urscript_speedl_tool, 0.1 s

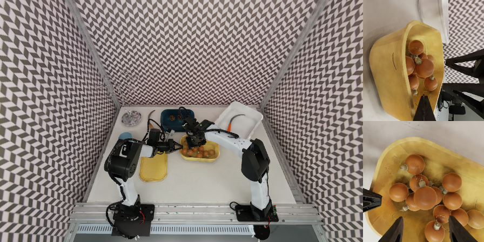R 69 780 449, -9 97 25, 94 0 34, 53. L -6 806 446, 94 31 15, 34 -92 -18, 0. Camera 882, 0 78 63, 100 0 0

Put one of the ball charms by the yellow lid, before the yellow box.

speedl(in_tool([0.000, 0.000, 0.060, 0.00, 0.00, 0.00]), a=5) # right
rq_move(111) # right
speedl(in_tool([0.000, 0.000, 0.000, 0.00, 0.00, 0.00]), a=5) # left
rq_move(255) # left
